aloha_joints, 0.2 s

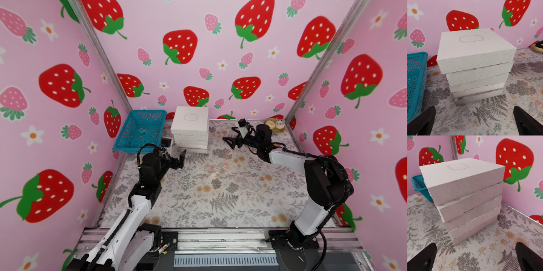R joints 18 106 62 28 -34 -6, 464 -58 187, 59 78 -21, 79 -61 -5, 94. L joints -10 56 31 10 9 4, 341 222 221, 91 -32 -26, -33 -94 -1, 95. Camera -51 89 798, 64 -1 -77, -1 -100 0
[-0.168, 0.980, 0.537, 0.180, 0.162, 0.062, 0.99, 0.316, 1.854, 1.090, 0.497, -0.600, -0.110, 0.99]

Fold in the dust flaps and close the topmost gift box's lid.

[-0.161, 0.962, 0.499, 0.168, 0.169, 0.059, 1.00, 0.301, 1.806, 1.066, 0.529, -0.612, -0.130, 1.00]
